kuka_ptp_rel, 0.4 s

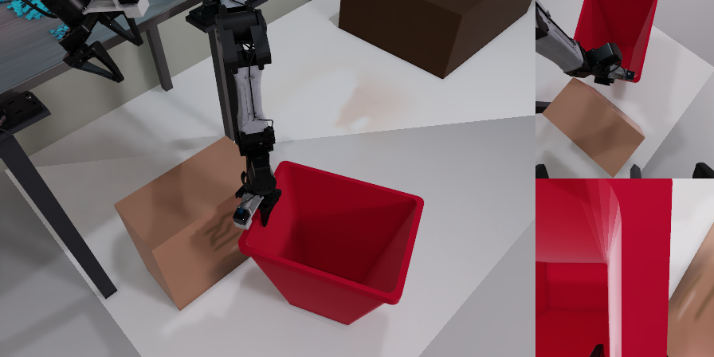R joints 148 182 92 18 6 33, -352 -72 -366, -22 25 -94, 91 41 -11, 31. L joints -138 74 62 -45 0 5, -246 88 169, -40 -36 -84, -61 79 -5, 95. Camera -890 336 604, 49 -41 -77, -68 -73 -5

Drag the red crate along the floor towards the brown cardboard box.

R: PTP_REL {A1 -0.10, A2 0.07, A3 1.77, A4 -1.34, A5 -1.14, A6 -3.97}
R: GRIP(0.6)
